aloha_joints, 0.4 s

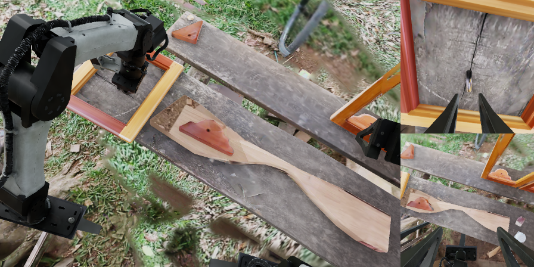R joints -12 77 99 -83 -7 -12, 280 -350 314, 51 2 -86, 3 -100 -1, 94. L joints -16 123 94 -63 -10 -103, 390 228 33, 1 17 -99, 100 -5 0, 33. Camera -5 17 712, 43 -5 -90, 26 -95 17
[-0.277, 2.138, 1.633, -1.098, -0.167, -1.797, 0.35, -0.213, 1.338, 1.733, -1.446, -0.125, -0.206, 1.00]

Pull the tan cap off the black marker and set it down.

[-0.277, 2.159, 1.594, -1.039, -0.168, -1.799, 0.34, -0.213, 1.338, 1.733, -1.446, -0.125, -0.206, 1.00]
